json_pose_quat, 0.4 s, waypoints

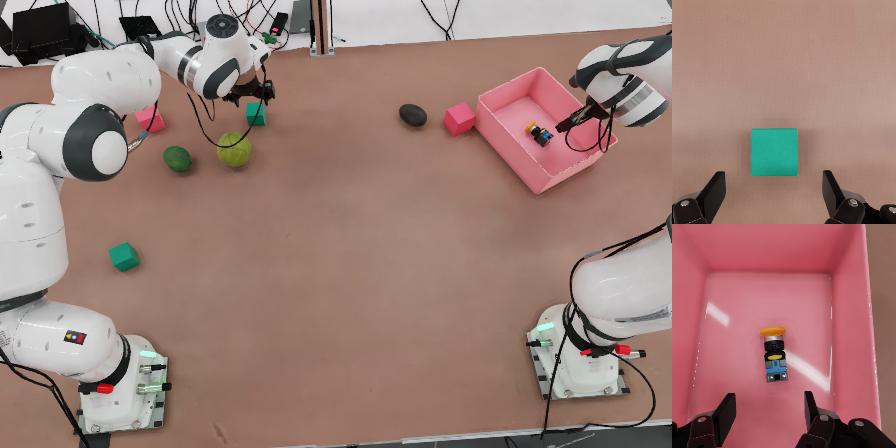R 530 -631 130, 30 16 -94, 47 -88 0, 60. L 701 222 96, 25 0 -97, -2 -100 0, 80. Camera -216 18 1115, 45 -1 -89, -7 -100 -2
{"right": {"position": [0.530, -0.631, 0.130], "rotation": [0.042, -0.955, -0.239, -0.168], "gripper": 0.060}, "left": {"position": [0.701, 0.222, 0.096], "rotation": [0.000, 0.992, -0.009, 0.128], "gripper": 0.080}}

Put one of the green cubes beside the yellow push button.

{"right": {"position": [0.530, -0.631, 0.180], "rotation": [0.027, -0.975, -0.157, -0.154]}, "left": {"position": [0.718, 0.222, 0.047], "rotation": [0.002, 0.992, -0.004, 0.129], "gripper": 0.081}}
